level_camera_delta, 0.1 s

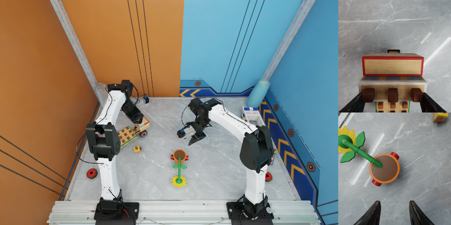R 90 731 431, -43 88 -21, -51 -5 86, 41. L -193 713 569, 17 98 13, 64 -1 -77, 77. Camera 871, -1 76 65, 100 1 0

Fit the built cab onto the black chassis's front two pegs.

R500500500500500500499 L506487500504501497459
